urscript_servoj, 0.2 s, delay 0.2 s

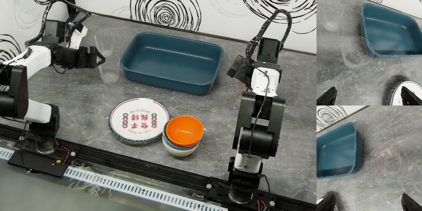R joints 3 64 45 -25 -16 22, 319 -241 183, 67 31 -67, -4 -89 -45, 89. L joints 9 51 29 -21 28 -6, 277 265 156, 71 -36 -60, -14 -91 38, 89. Camera -765 -302 1089, 68 22 -70, 31 -95 0
servoj([0.0476, 1.1118, 0.7774, -0.4399, -0.2879, 0.3899]) # right
rq_move(0) # right
servoj([0.1512, 0.8879, 0.5127, -0.3594, 0.4899, -0.1093]) # left
rq_move(0) # left

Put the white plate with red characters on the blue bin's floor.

servoj([0.1809, 1.1875, 0.8826, -0.5483, -0.4107, 0.5693]) # right
servoj([0.2408, 0.9281, 0.6034, -0.7031, 0.7016, 0.0325]) # left
